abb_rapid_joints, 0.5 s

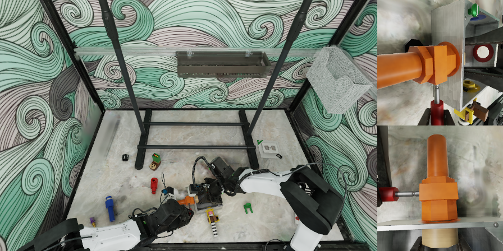R joints 44 107 52 -14 -31 -49, 209 15 24, -11 61 -79, 99 15 -2, 29. L joints -57 70 10 16 2 -75, 145 61 39, 36 -64 -68, 14 -68 72, 11. Camera -52 74 844, 63 -1 -78, -1 -100 1
T_ROB_R: MoveAbsJ [44.4,106.8,51.8,-13.8,-31.4,-49.4], vmax, fine, tool0;
T_ROB_R: g_MoveTo 29.2;
T_ROB_L: MoveAbsJ [-56.9,69.7,10.4,15.8,1.8,-75.3], vmax, fine, tool0;
T_ROB_L: g_MoveTo 10.9;

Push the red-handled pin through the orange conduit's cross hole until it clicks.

T_ROB_R: MoveAbsJ [45.7,107.4,51.8,-15.2,-34.3,-50.5], vmax, fine, tool0;
T_ROB_R: g_MoveTo 0.0;
T_ROB_L: MoveAbsJ [-51.5,72.3,11.7,21.4,1.2,-70.4], vmax, fine, tool0;
T_ROB_L: g_MoveTo 0.0;
